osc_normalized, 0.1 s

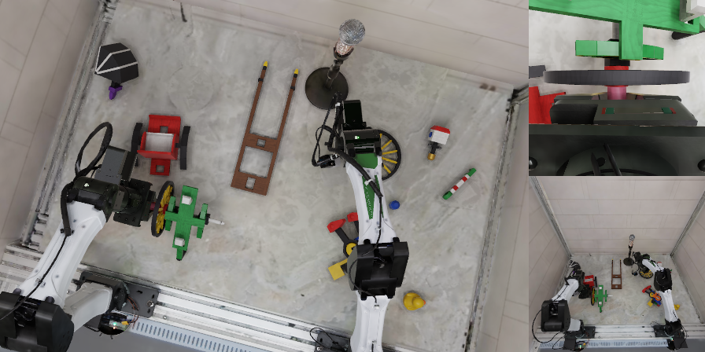R 499 -233 55, 21 -46 -86, -91 -42 0, 44. L 234 265 89, 2 -26 -97, -100 -1 -2, 20. Camera 236 -15 1139, 13 3 -99, 24 -97 0

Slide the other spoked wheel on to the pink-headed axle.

[0.002, -0.009, -0.013, 0.000, 0.000, 0.000, 0.01, 0.000, 0.000, 0.000, 0.000, 0.000, 0.000, 0.86]
